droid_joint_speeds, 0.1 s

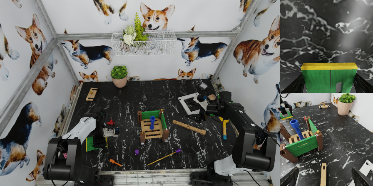R joints -15 85 57 -41 -63 -66, 327 -235 184, 38 82 -43, 91 -42 0, 94. L joints -4 83 47 -54 0 74, 217 288 50, -1 1 -100, -98 -20 1, 81. Camera -130 61 891, 64 -1 -76, -3 -100 -1

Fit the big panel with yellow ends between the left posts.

[0.61, -0.53, -0.47, 0.92, 0.48, 1.56, 0.24, 0.10, 0.20, 0.36, -0.27, 0.25, -0.22, 0.58]
